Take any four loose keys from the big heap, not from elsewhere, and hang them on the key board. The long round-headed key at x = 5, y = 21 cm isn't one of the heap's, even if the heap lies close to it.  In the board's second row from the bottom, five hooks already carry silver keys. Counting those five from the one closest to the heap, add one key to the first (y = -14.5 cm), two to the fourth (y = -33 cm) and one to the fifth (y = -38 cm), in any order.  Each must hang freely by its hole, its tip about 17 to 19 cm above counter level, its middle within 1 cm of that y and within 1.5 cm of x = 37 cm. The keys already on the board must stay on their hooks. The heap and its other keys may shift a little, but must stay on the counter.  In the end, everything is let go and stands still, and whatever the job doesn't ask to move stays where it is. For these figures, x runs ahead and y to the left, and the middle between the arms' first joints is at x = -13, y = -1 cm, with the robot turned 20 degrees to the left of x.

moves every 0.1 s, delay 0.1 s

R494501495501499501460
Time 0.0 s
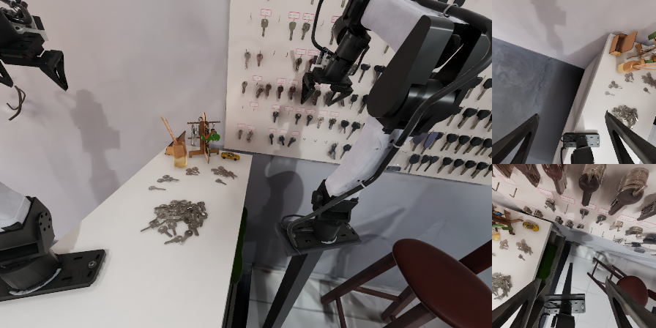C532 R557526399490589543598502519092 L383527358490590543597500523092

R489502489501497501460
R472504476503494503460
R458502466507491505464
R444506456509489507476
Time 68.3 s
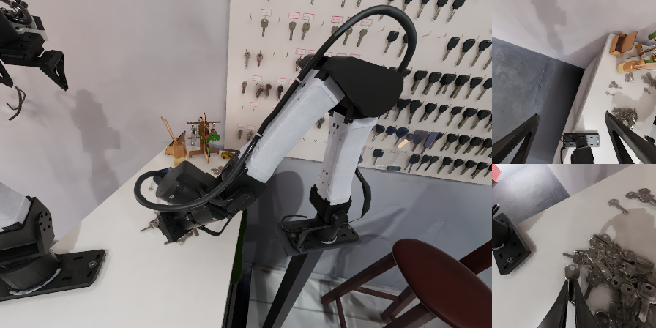C532 R456592323429566524550523583006 L383527358490590543597500523092

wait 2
R500494503
R501489506500502500500
R505475514501506500500
R507463522501509501500
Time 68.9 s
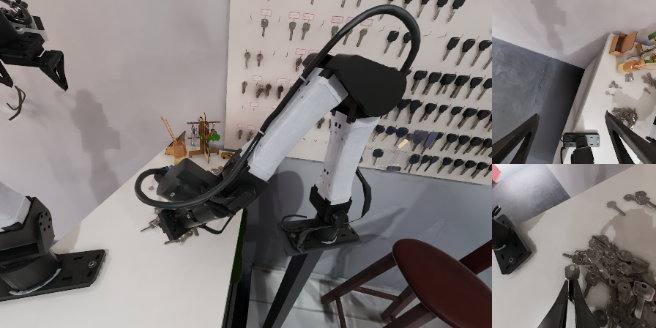C532 R458590323430567525551522583006 L383527358490590543597500523092

R511447531501513504500
R514435540502517506500
R523435545502519507500
R528439547503519507500
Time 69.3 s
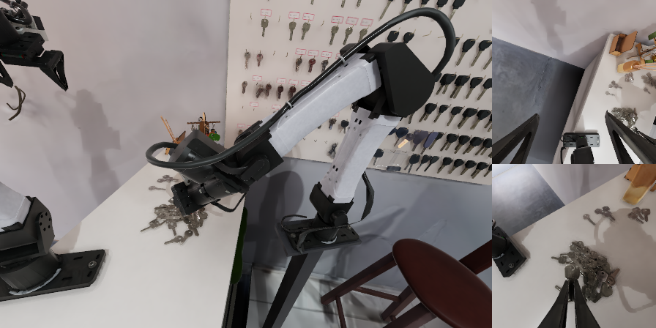C532 R465576332435568535561518577006 L383527358490590543597500523092

R535445548503519505500
R538449548503519504500
R541452548503519505500
R544454548503519505500
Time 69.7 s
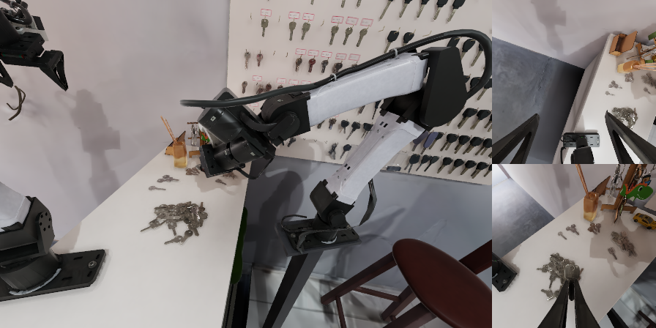C532 R480560347442565550574517564006 L383527358490590543597500523092

R548458547503518504500
R549460546503518503500
R551463545504517502500
R552466544504516500500
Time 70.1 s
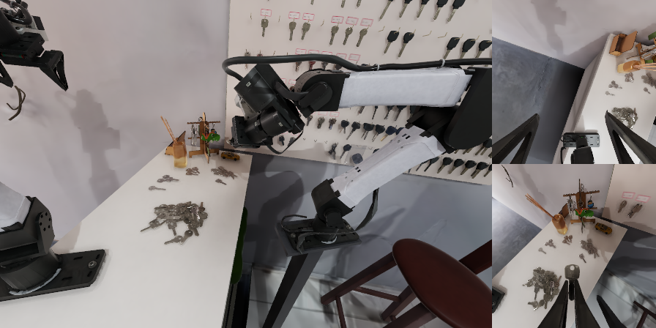C532 R497548363452562563586519547006 L383527358490590543597500523092

R555470543504515499500
R555473541503513498500
R555477538502511497500
R554480536501509496500
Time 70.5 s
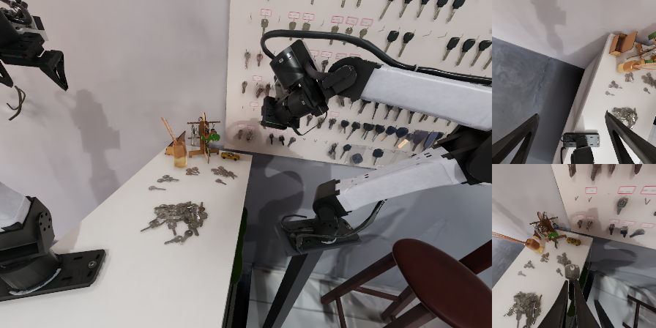C532 R519539379469557576595519525006 L383527358490590543597500523092

R553483534500507496500
R551485534500505496500
R548487534501503497500
R547487535501502498500
